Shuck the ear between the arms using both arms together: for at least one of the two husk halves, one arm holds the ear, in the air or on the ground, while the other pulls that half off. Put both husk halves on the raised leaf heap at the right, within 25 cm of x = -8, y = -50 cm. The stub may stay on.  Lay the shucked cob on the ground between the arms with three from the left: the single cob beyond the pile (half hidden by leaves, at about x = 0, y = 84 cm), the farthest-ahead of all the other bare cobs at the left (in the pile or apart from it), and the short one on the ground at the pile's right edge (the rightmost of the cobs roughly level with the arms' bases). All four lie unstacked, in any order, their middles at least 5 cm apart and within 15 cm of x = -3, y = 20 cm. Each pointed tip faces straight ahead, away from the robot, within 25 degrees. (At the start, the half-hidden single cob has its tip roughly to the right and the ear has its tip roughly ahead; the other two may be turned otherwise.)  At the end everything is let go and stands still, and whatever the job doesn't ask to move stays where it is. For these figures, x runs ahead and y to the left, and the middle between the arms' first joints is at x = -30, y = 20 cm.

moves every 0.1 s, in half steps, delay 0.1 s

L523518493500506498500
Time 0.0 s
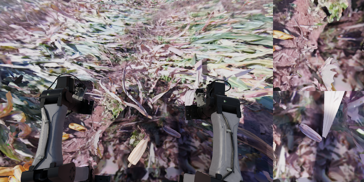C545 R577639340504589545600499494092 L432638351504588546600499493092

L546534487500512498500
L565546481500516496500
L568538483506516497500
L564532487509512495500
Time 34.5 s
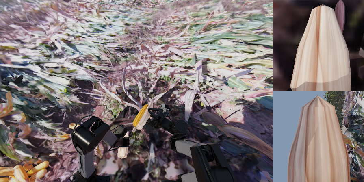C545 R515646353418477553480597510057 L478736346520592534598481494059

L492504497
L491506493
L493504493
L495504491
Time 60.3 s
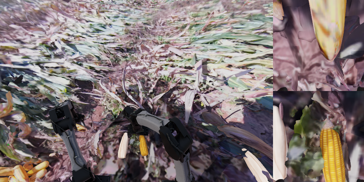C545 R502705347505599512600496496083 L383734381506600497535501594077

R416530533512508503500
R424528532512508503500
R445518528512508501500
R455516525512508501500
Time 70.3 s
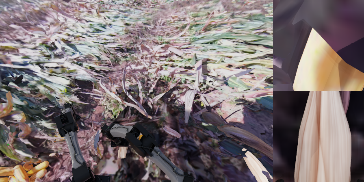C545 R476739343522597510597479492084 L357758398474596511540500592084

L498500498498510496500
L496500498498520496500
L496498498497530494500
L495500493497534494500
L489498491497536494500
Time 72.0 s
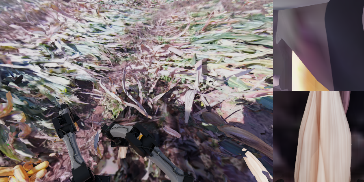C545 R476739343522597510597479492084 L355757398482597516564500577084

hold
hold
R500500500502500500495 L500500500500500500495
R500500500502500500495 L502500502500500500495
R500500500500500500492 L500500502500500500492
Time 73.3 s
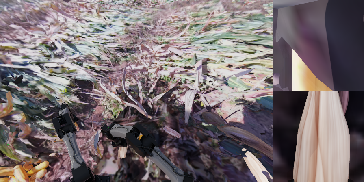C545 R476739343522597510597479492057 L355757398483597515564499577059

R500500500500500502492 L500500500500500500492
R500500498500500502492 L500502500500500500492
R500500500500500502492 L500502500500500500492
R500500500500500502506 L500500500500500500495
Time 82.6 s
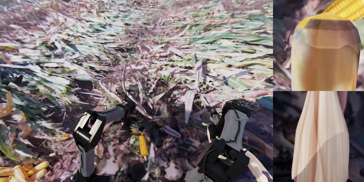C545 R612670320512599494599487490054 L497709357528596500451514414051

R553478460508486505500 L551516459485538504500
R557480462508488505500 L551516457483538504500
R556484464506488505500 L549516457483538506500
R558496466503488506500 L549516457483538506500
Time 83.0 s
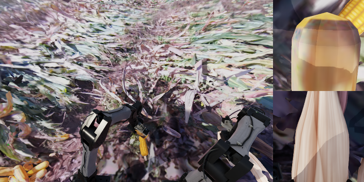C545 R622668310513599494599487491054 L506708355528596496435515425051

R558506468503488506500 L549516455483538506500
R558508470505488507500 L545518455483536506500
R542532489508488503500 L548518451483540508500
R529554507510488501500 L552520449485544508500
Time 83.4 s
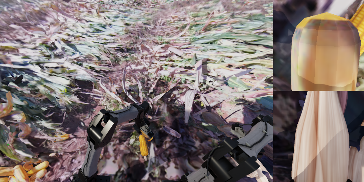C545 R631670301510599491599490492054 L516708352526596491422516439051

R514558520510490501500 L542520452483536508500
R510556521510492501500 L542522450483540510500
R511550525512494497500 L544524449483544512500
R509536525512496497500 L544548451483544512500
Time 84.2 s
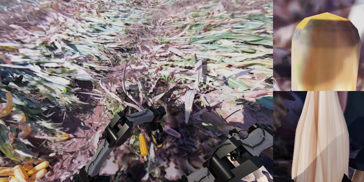C545 R633682300510599491599489495054 L535715346520596483405515474051

R500502520510498503500 L483562476483506512500
R500500516508498503500 L485564476483504512500
R501500512506498501500 L488558479485502510500
R503500508 L490552481485502508500
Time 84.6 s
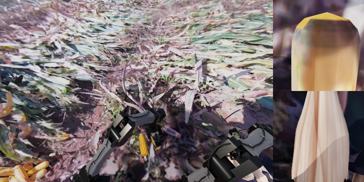C545 R633682301510599494599490495054 L533721345516597480403512477051

R504500504 L492546483487500509500
L492546481485500508500
L492546483485500510500
L492544483485500510500
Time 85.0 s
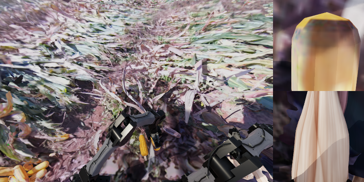C545 R633682302510599496599490495054 L533725345515596478403510478051

L492540483485500508500
L488534481485500508500
L488528481487498509500
L490526481487498509500
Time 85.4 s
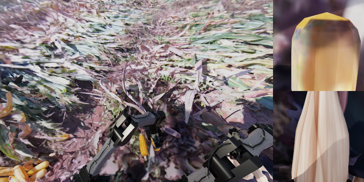C545 R633683302510599495599490496054 L534727345514596478403509478051

L490524481487498509500
L490524481487498509500
L490524481487498509500
L486522480487498509500
L484512480489498507500
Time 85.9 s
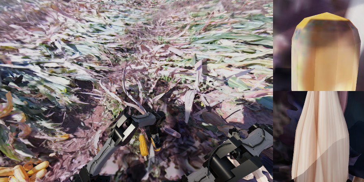C545 R633683302510599495599490496054 L534729345514596476403508478051

L488502485491498505500
L491498489494500503500
L493498493
L496498498
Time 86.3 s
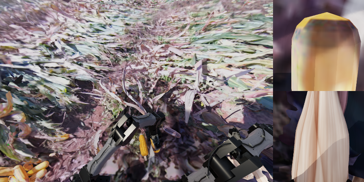C545 R633682302510599496599490496054 L533730343512595473403506477051

hold
hold
hold
hold
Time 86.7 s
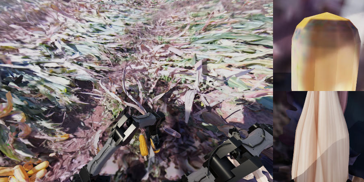C545 R633682302510599496599490496054 L532730343511595472403505477051

hold
hold
hold
hold
R500500500500500500514 L500500500502500500514
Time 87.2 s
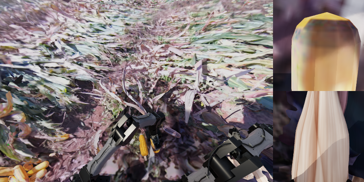C545 R634682302510599496599490496054 L532730343511595472403505477051

R500500500500500500514 L500500500502500500514
R500500500500500500509 L498500500502500500509
hold
hold
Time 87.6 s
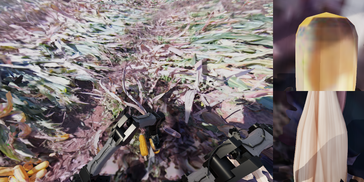C545 R634682302510599496599490496067 L533730343511595472403505477064

hold
R500468500505500489500 L500458502507500495500
R502434502511500477500 L500414502511500487500
R502402502513500473500 L477394506511488489500
R502376500513500471500 L460384514511474491500
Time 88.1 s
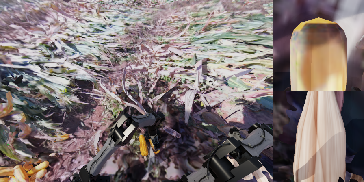C545 R634680303513599497599487495067 L531726341512595472403505477064

R494380497510500483500 L438420515509466495500
R481404490 L417462519504460500500
R471424487 L413490522504460500500
R467458486495500508500 L420496527508460499500
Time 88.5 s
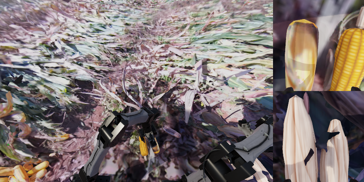C545 R638661304527596504596473494067 L520715340515596475407505464064

R469488488495500511500 L426490530513462495500
R471510487494500513500 L430484534515462496500
R479510490495500509500 L427484538515462496500
R483506492497500508500 L425486538514462498500
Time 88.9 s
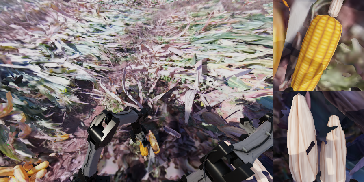C545 R636657303526596503596474494067 L506715341518596477415503448064

R485506494497500508500 L422490534514462500500
R487506494497500506500 L420490531514462500500
R490504497 L418492533514462500500
R494504497 L416492533514464502500
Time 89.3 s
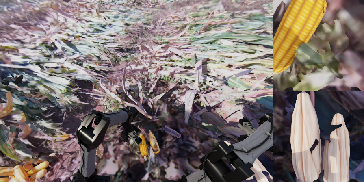C545 R635657303524597502597476494068 L492714342521596480426503433064

R498502498 L414494533514464504505
L412494530514464504505
L412494528512464503500
L410494528512464503500
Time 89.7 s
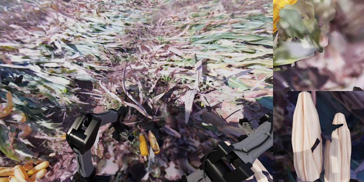C545 R634657302523597502597477495068 L479714344523596485440502420068

L410494528511464505500
L409496526509466505500
L407496524509466507500
L405498522509466507500
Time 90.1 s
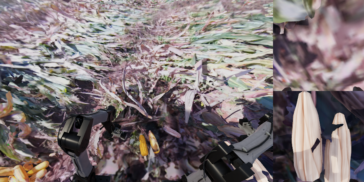C545 R634657302523597502597477495068 L465714346525596489456502410068

L406498516509468507500
L406500514509468507500
L404502511507468509500
L404502511507470509500
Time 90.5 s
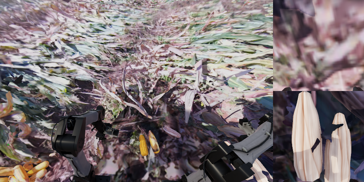C545 R634657302523597502597477495068 L451714347526596494475500403068

L403504507507472509500
L401508501507472509500
L404510497505474509500
L404512495505474511500
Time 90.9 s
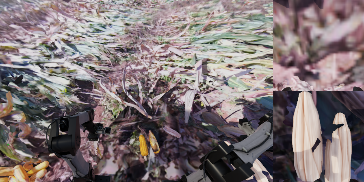C545 R634657302523597502597477495068 L437715347526597498494499400068

L402514493505474511500
L402518491503476510500
L403522483501474510500
L406524475499474510500
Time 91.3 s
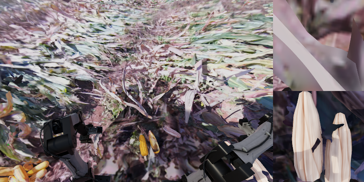C545 R634657302523597502597477495068 L423715346525597503512500401068

L408526474499474508500
L409526466499474508500
L410528460497474508500
L414528458497476508500
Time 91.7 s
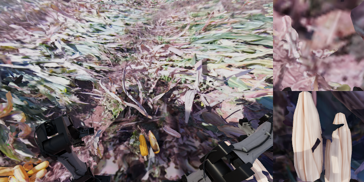C545 R634657302523597502597477495068 L409717341523597507530500404068

L417530452497476508500
L419530449495476508500
L419528447495474509500
L424528439495474509500
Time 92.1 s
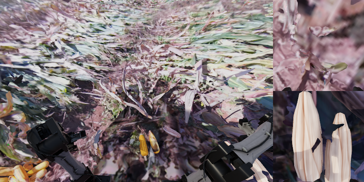C545 R634657302523597502597477495068 L397720334522597509546498411068

L425526435495474509500
L429528432495474508500
L436530426493474505500
L440530423493476505500
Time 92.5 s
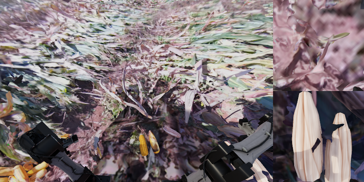C545 R634657302523597502597477495068 L388722326519597512559498419068

L444528423493476505500
L445528419493476505500
L447528418493474505500
L447526418493476505500
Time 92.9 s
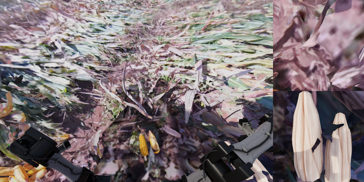C545 R634657302523597502597477495068 L379725313518597514574496433068

L447524418491476507500
L447524416491476507500
L443522417493474507500
L441520413493474507500
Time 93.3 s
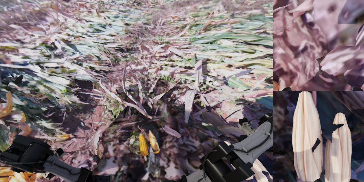C545 R634657302523597502597477495068 L374728301517597515584493446068

L443520413491474507500
L449520416491476507500
L461518437491486507500
L466516444491488505500
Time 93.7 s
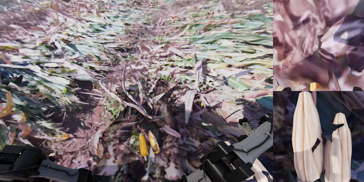C545 R634657302523597502597477495068 L368730289515597517592493461068

L469514450491490505500
L470514448491490505500
L473514451491490505500
L477512457492492503500
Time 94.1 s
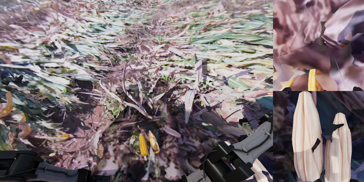C545 R634657302523597502597477495068 L365731283513598518595493468068

L478512463492494503500
L478510465492494503500
L482512466494494503500
L484512464494494503500
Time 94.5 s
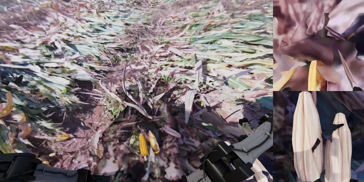C545 R634657302523597502597477495068 L363732280512598518596493472068

L486512466492494501500
L485510472492498503500
L486508478492500503500
L488508481494500503500
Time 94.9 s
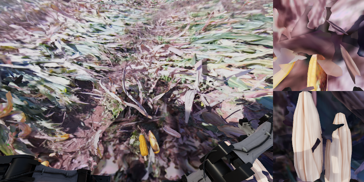C545 R634657302523597502597477495068 L362732278511598518597493475068

L488508481494500501500
L488508481494500503500
L490508481494500501500
L494506483494500501500
L493504489
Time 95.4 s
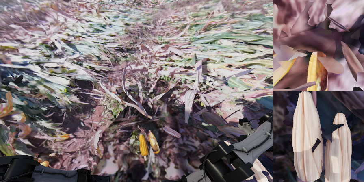C545 R634657302523597502597477495068 L362733276511598517597493476068

L492502495
L494502497
hold
hold
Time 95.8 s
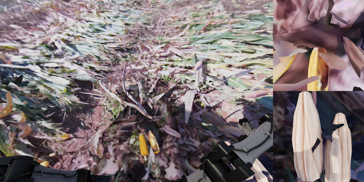C545 R634657302523597502597477495068 L361733275511598515597493475068

hold
hold
L498520486499498506500
L493540469499496510500
L493560457497494512500
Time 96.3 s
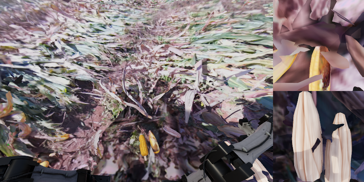C545 R634657302523597502597477495068 L360734274509599515597495476068

L502568460497494510500
L507552477497498506500
L505546491500500502500
L504542498500502498500
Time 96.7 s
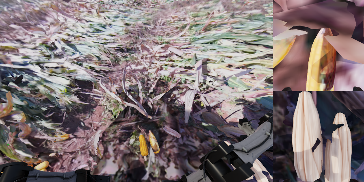C545 R634657302523597502597477495068 L358743268504599514598499479068

L508544501503502494500
L504536498
L496524498500500498500
L494518499500500498500
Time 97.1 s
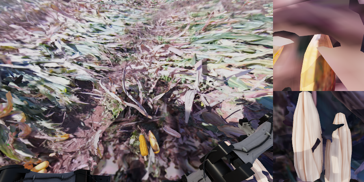C545 R634657302523597502597477495068 L360750268507599514597496478068

L496512500
L500512500
L506514503502500496500
L506518503
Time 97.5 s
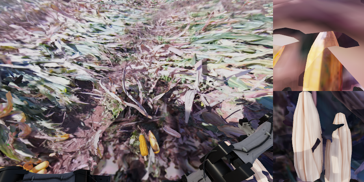C545 R634657302523597502597477495068 L359752268508599514597496478068

L504518502502500496500
L504510500
L502504500
hold
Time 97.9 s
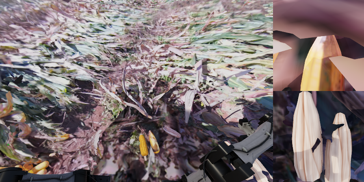C545 R634657302523597502597477495068 L359754268509598515597494478068

L504500502
L504500502
L504500502
L504500502
L504500502
L504500502
L504500502
L504500502
L504500502
L504502502
L504500504500498498462
L504500504500498498462
L504500502500498498480
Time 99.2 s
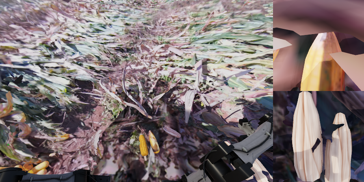C545 R634657302523597502597477495068 L359754267509598515597494478047

L504500502500498498488
L504500502500500498488
L504500502500500498488
L504456502497500508490
L502412502496500518490
L508384521496498516490
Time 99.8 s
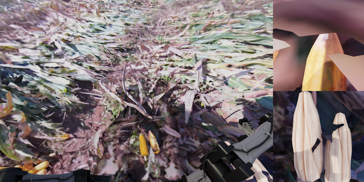C545 R634657302523597502597477495068 L361754268509598515597494478043

L490366537496496518490
L493396560497494510490
L521432583498494500490
L542458589501492492490
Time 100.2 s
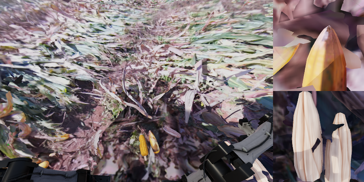C545 R634657302523597502597477495068 L360738273501599513598502478043

L545464586501488490490
L531456582500486496490
L519452583500484500490
L523452585500484500490
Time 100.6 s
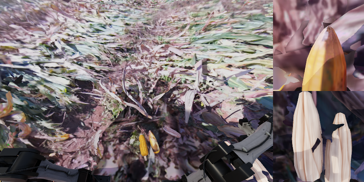C545 R634657302523597502597477495068 L367735287507599512598495480043

L527456585502484500490
L531458584502484498490
L533456584502484498490
L533456584502484498490
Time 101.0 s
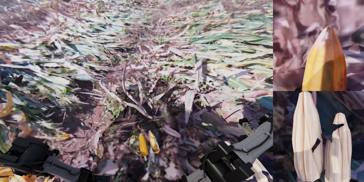C545 R634657302523597502597477495068 L372731300509599511598493483043

L537456585504484498490
L541456581504484496490
L547456580504484496490
L548458578504484496490
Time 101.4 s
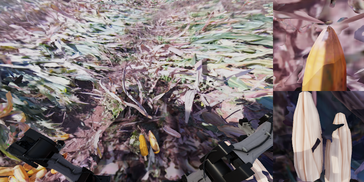C545 R634657302523597502597477495068 L378728313510599511599491486043

L552456576504484496490
L556458573504484496490
L558458571504484496490
L563458567506484497490
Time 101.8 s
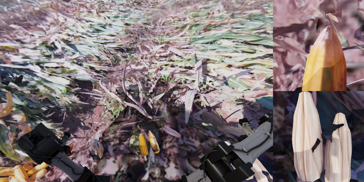C545 R634657302523597502597477495068 L386725324513599511599489489043

L565458564506482497490
L568458562506482497490
L572460560506484497490
L574462557506484497490
